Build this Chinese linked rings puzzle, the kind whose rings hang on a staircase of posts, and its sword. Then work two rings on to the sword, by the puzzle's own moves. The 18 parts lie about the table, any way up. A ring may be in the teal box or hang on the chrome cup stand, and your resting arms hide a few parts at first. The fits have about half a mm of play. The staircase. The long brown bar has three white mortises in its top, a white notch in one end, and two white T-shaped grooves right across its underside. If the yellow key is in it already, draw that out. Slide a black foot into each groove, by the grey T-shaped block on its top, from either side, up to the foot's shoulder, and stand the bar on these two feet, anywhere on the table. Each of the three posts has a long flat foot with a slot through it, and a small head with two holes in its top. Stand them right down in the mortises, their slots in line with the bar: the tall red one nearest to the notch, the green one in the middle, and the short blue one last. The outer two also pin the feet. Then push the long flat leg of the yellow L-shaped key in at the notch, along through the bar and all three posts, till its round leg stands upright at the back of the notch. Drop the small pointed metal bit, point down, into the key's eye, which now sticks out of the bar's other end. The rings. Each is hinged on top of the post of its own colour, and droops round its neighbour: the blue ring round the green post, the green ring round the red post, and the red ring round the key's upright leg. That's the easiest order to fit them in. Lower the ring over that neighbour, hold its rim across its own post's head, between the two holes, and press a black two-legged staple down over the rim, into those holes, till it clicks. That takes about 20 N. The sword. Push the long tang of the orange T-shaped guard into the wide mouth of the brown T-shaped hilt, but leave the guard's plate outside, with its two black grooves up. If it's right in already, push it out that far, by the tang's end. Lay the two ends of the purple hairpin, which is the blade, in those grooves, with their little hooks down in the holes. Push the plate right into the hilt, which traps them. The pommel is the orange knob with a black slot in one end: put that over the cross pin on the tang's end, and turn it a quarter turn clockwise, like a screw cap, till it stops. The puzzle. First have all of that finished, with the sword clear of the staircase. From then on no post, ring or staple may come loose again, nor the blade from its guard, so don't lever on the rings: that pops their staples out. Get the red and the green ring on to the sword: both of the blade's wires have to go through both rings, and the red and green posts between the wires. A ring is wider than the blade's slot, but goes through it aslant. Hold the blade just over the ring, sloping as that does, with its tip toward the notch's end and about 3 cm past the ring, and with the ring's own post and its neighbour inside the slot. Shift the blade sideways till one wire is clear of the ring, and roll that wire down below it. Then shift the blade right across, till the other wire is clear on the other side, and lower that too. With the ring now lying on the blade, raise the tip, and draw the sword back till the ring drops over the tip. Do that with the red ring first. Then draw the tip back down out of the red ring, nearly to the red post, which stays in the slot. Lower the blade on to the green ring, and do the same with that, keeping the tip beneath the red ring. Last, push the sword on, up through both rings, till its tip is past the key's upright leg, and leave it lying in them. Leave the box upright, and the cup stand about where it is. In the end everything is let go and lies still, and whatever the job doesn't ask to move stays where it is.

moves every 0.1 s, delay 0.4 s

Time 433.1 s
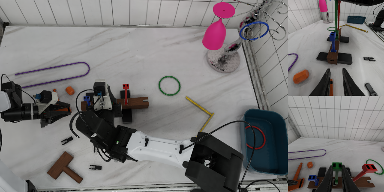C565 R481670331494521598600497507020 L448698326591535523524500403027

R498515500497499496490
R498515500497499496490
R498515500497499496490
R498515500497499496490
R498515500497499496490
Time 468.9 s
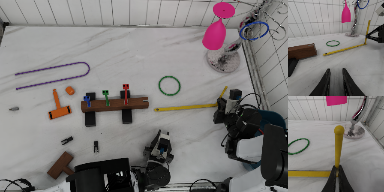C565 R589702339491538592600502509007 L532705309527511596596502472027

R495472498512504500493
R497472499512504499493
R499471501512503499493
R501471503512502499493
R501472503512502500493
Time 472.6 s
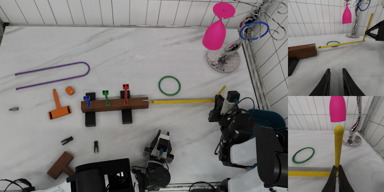C565 R584694339495525597600501505007 L531705308526510596596501473027

R500501502
R500501502
hold
hold
hold
hold
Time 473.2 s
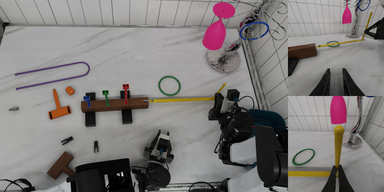C565 R583693341495524597600501505007 L531705308526510596596501473027

hold
R499500499
R498500498
R498500498
R499500498
R499500498
R499500498
R499500498
R499500498
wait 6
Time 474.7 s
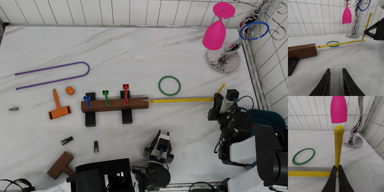C565 R583694341494524597600501506007 L531705308526510596596501473027

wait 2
R499499501
R499499501501499500493
R499499501
R499500501
R499502501
R498502502
R498502502
R498503502499499500493
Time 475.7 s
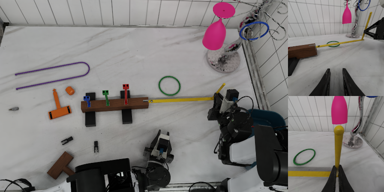C565 R583693341494523597600501506007 L531705308526510596596501473027

R497503503
R496502503
R495502504499498500493
R494502505
R494502505499497500493
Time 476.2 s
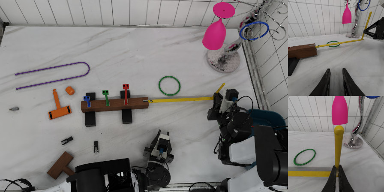C565 R582693341494523597600501506007 L531705308526510596596501473027

R492502506499496500493
R492503506499496500493
R491503506499496500493
R491504506499496501493
R492504505499496501493
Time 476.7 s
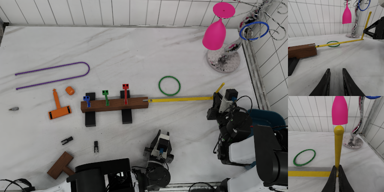C565 R582693341494523597600500506007 L531705308526510596596501473027

R493504504499496501493
R493504503499496501493
R495502503499497501493
R496502503
R496502503
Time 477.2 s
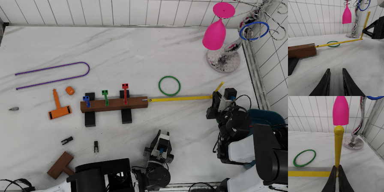C565 R581693342493522597600500507007 L531705308526510596596501473027

R497502502
R497502501
R498501500
R498501500
hold
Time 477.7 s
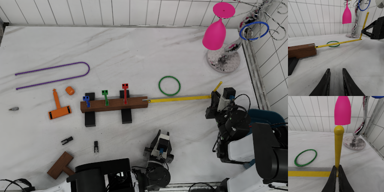C565 R580693342491523597600500509007 L531705308526510596596501473027

hold
hold
R497500499
R494500499
R492500499
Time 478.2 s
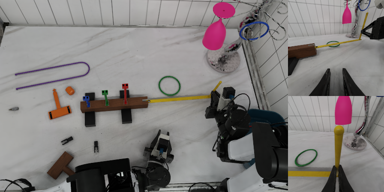C565 R580693343491523597600500510007 L531705308526510596596501473027

R493500499
R495499499
R496499499
R496499499500503500493
R496499499
R496499499
R496499499499503499493
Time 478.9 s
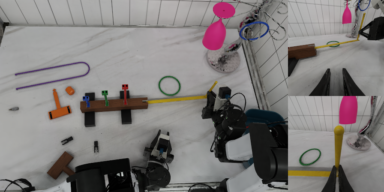C565 R576694343488524596599501512007 L531705308526510596596501473027

R496499499
R496498499
R496498499
R496498499
R496498499
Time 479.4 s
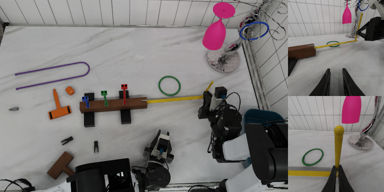C565 R573694343488525596599502512007 L531705308526510596596501473027

R496498500
R495498500499502499493
R495499500
R498499499
hold
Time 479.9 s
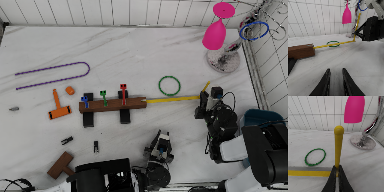C565 R569694342489525596599502511007 L531705308526510596596501473027

R502499499
R502499499
R502499499
R503499500
R503500500
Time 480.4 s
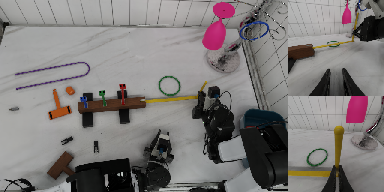C565 R567694342488526596599501512007 L531705308526510596596501473027

R503499500
R503499500
R503499500
R503499500
R502500500
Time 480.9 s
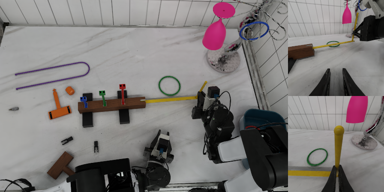C565 R567694342489526596599501511007 L531705308526510596596501473027

R502500500
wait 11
R501500502500500499514
R501501503500500499509
R494501503500500500507
R487502501
R483502501
R481502501
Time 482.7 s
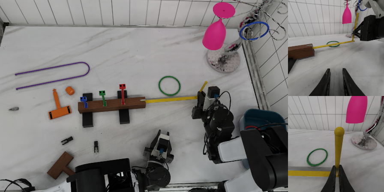C565 R567694342489526596599501511013 L531705308526510596596501473027

R480502501
R478504501
R477505500
R477506500
R474506499497498500500
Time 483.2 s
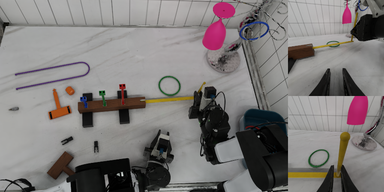C565 R564693342491524597600500509016 L531705308526510596596501473027

R472507499497499500500
R471509499496499500500
R473510499496500499500
R474510498495501499500
R475510498495501499500
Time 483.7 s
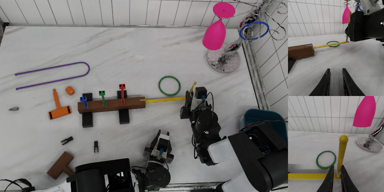C565 R555692341490522597599500510016 L531705308526510596596501473027

R475511498495501499500
R476512498495501498500
R476512498495501498500
R483511498495501498500
R492511499495501498500
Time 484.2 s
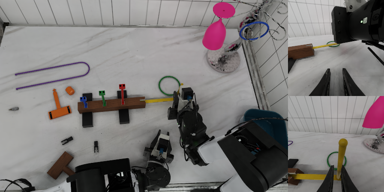C565 R543691340488521597599501512016 L531705308526510596596501473027

R499512500495501498500
R500511500495501498500
R498511500496500498500
R498510500496500498500
R498508500497499498500
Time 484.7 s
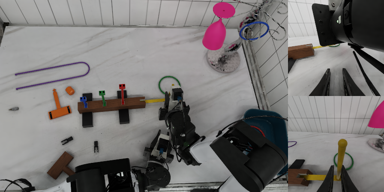C565 R537691339489522597599501511016 L531705308526510596596501473027

R498505499
R498503499
R498501500
hold
hold
